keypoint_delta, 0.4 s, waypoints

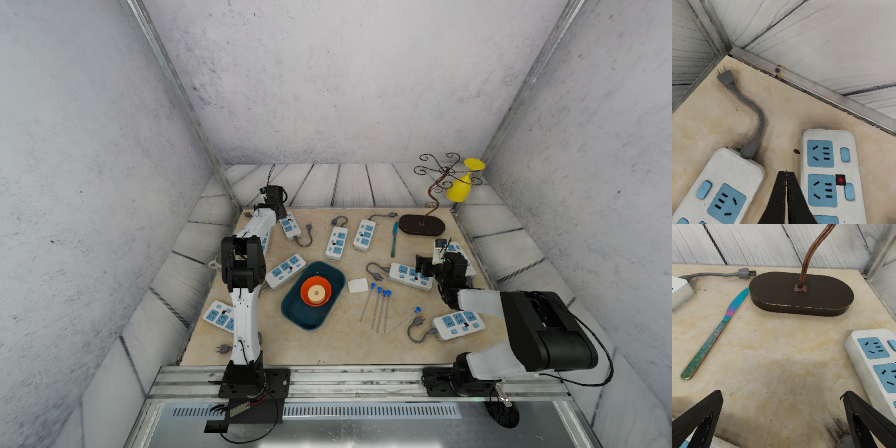R 373 724 452, 6 48 88, 100 -5 -4, 96. L -297 701 673, -34 70 62, 87 -2 50, 0. Camera 801, 0 75 66, 100 0 0

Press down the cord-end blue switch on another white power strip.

R500500500 L490495472448503461458503450
